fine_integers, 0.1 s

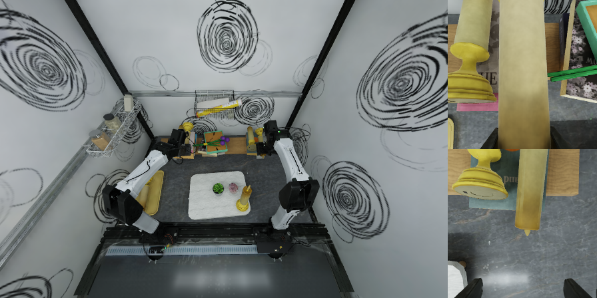R 393 -292 240, 37 -7 -92, 0 -100 8, 74. L 409 188 243, 65 3 -76, 4 -100 0, 40. Camera -110 -40 885, 63 -1 -78, -1 -100 0
39310,-29190,23997,30114,189,5838,7423,40858,18774,24320,-29319,-516,-10779,4022

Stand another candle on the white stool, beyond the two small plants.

43080,-30906,21430,30474,-1025,6855,7422,40855,18760,24317,-29328,-510,-10778,2446
